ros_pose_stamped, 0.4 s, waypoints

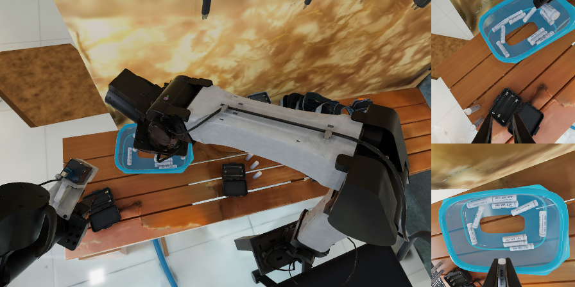R 303 -54 90, 22 10 -97, -38 -91 -18, 10. L 227 109 101, 50 -39 -77, -70 -70 -10, 24. Camera 89 -30 615, 32 -26 -91, -32 -93 16
right_pose: {position: {x: 0.3031, y: -0.0539, z: 0.0899}, orientation: {x: -0.972, y: 0.200, z: -0.097, w: 0.070}}
right_gripper: {position: 0.0097}
left_pose: {position: {x: 0.2270, y: 0.1093, z: 0.1009}, orientation: {x: 0.863, y: -0.376, z: 0.326, w: 0.085}}
left_gripper: {position: 0.0242}

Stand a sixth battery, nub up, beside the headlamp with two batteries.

right_pose: {position: {x: 0.2816, y: -0.0779, z: 0.1236}, orientation: {x: -0.931, y: 0.306, z: 0.010, w: 0.197}}
right_gripper: {position: 0.0053}
left_pose: {position: {x: 0.2286, y: 0.0435, z: 0.1397}, orientation: {x: 0.752, y: -0.457, z: 0.468, w: 0.082}}
left_gripper: {position: 0.0254}
